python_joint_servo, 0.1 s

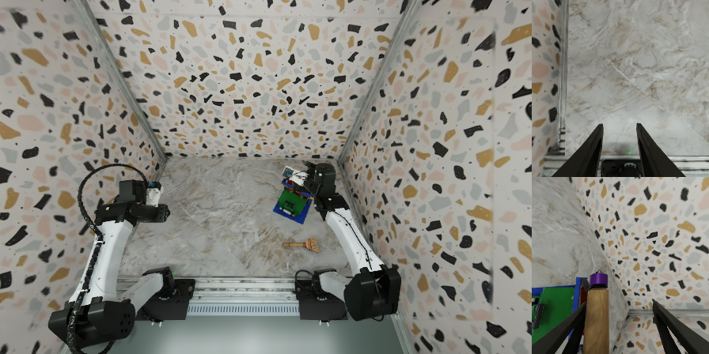R joints 9 69 59 -11 -10 -62, 390 -214 293, 88 30 -36, 46 -39 80, 84. L joints 11 58 60 -64 6 9, 233 334 198, 48 0 -87, 1 -100 1, 43. Camera -133 -52 872, 64 -3 -76, 0 -100 4
right.servo_j([0.155, 1.198, 1.025, -0.199, -0.172, -1.081])
right.gripper.move(0.084)
left.servo_j([0.185, 1.007, 1.051, -1.121, 0.097, 0.164])
left.gripper.move(0.043)

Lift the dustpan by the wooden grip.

right.servo_j([0.155, 1.199, 1.025, -0.209, -0.172, -1.082])
left.gripper.move(0.044)
